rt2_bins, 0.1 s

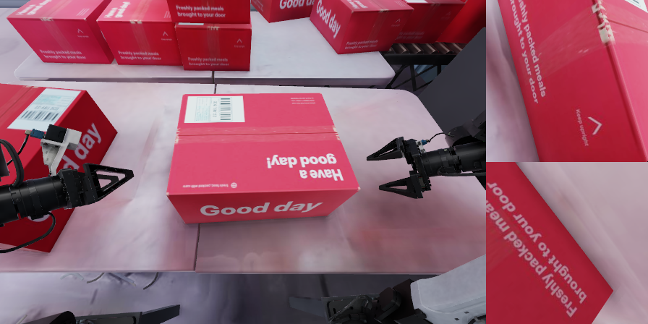R 302 -386 119, 21 68 -70, -58 -50 -65, 93. L 279 230 184, 52 -69 -50, -26 -69 67, 93. Camera 69 -4 555, 54 -6 -84, -6 -100 3

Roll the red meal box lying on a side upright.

0 128 128 128 128 128 128 1 128 128 128 128 128 128 1
